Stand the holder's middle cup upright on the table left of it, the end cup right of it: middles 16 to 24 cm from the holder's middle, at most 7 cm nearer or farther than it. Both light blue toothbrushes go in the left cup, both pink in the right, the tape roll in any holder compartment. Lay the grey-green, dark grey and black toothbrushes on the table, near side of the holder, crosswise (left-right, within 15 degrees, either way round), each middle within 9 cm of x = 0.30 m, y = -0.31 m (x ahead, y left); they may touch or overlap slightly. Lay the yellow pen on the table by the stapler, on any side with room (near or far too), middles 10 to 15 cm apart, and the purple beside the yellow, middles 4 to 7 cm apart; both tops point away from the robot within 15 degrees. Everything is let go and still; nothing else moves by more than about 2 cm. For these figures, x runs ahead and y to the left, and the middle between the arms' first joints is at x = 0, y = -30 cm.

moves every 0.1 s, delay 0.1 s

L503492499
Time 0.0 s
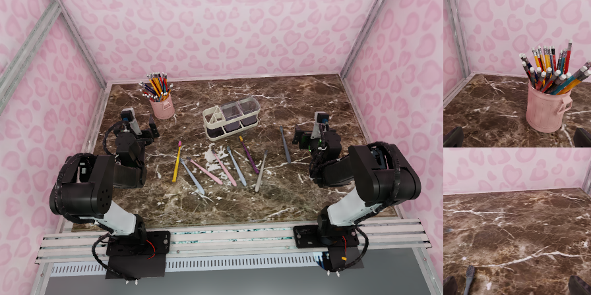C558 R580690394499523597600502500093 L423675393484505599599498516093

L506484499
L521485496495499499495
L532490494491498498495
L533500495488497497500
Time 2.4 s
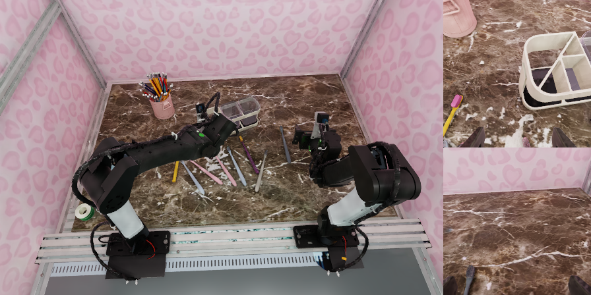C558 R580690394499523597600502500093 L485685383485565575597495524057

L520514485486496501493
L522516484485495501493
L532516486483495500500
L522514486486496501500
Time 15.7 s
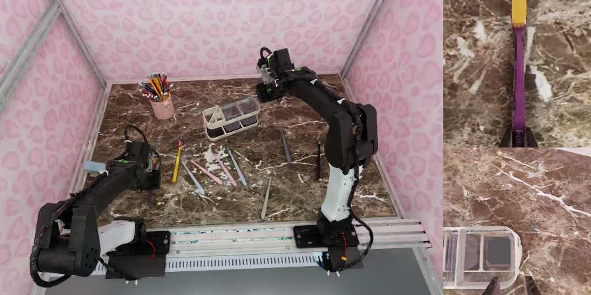C558 R535677419473580553592506539021 L434713344498596528600501504010

hold
R496506507 L501499501501500500514
R493511512 L501499501501500500514
R491515514 L500499501501500500512
R492513512
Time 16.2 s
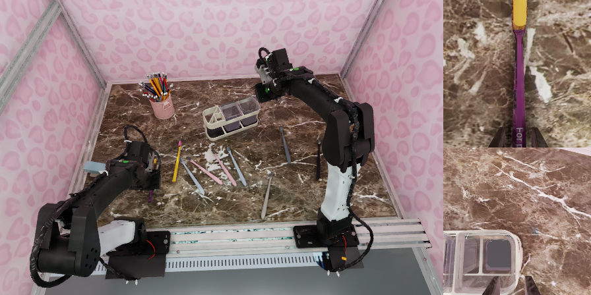C558 R534679421473581552592506539021 L434713344498596529600501504023

R495509509
R498505507
R500504506503501501500
R500508504
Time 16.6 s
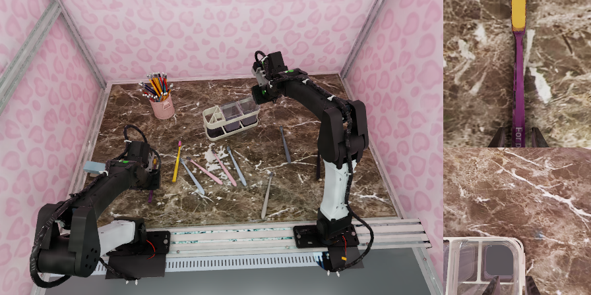C558 R532683423472581551592506540021 L434712345498596529600501504023

R501512501
R502516500
R502516500
R502513500
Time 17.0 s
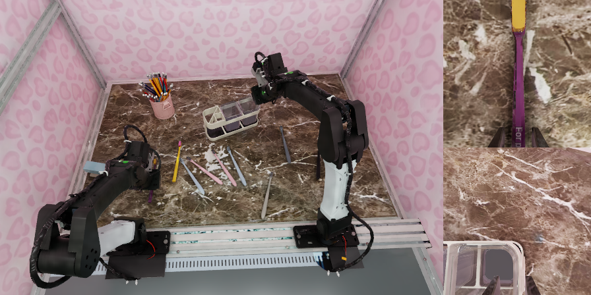C558 R532684423472581552592506540021 L434712345498596529600501504023

R502510500
R502507500
R502507500
R502507499
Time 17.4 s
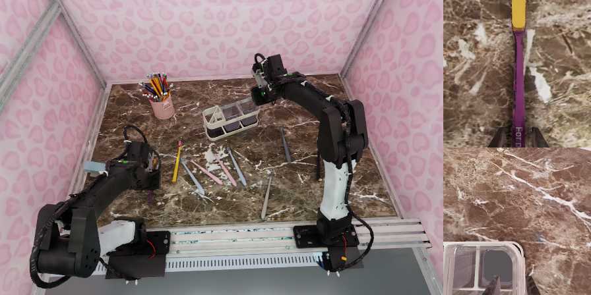C558 R532685424472580553592506540021 L434712344498596529600501504023

R502507499
R502507499
R502507499
R502507499
R502507499
R502507499
R502507499
R502505500
R502502501
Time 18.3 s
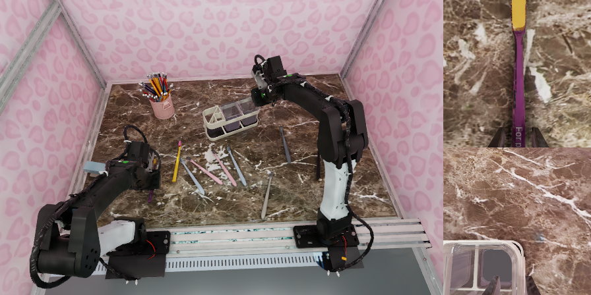C558 R532687423472581552592506540021 L434712344498596529600501504023

hold
hold
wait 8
R501501500500500500479
R500500500500500500479
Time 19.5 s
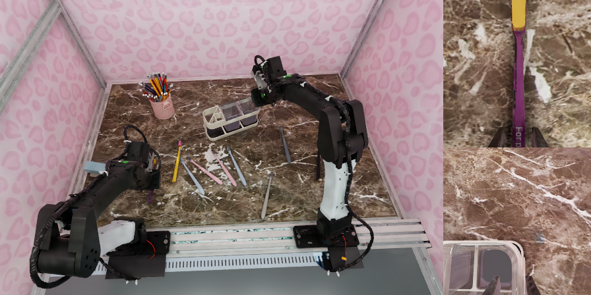C558 R532687423472581552592506540014 L434712344498596529600501504023

R500500500500500500493
hold
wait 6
R501488495497500499498
R502476491495500498498
